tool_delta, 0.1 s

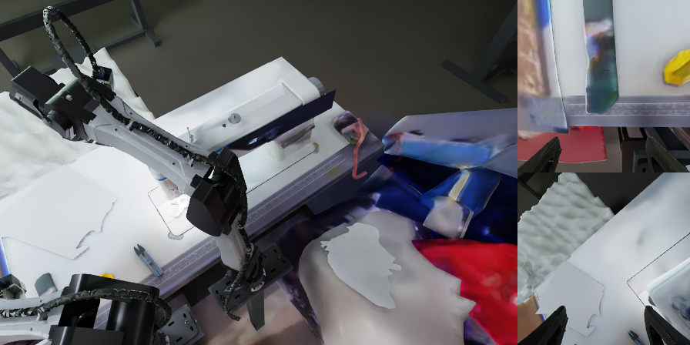R -343 539 463, -22 77 60, 96 29 -2, 72. L -475 759 99, -15 98 15, 83 4 56, 80. Camera 862, -2 84 54, 100 2 0

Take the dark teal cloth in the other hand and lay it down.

R500500500500500500499 L506498485501502500501
